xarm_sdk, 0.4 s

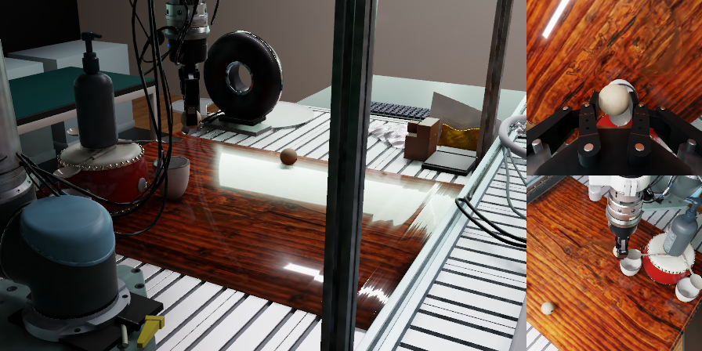R 462 127 164, 0 0 -100, -76 -65 0, 41. Camera -516 -587 507, 81 45 -37, 49 -87 0
arm.set_servo_cartesian([461.6, 127.5, 164.2, -179.9, 0.1, -49.7])
arm.set_gripper_position(396)

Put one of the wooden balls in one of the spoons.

arm.set_servo_cartesian([422.7, 155.2, 176.8, -180.0, 0.2, -50.0])
arm.set_gripper_position(8)
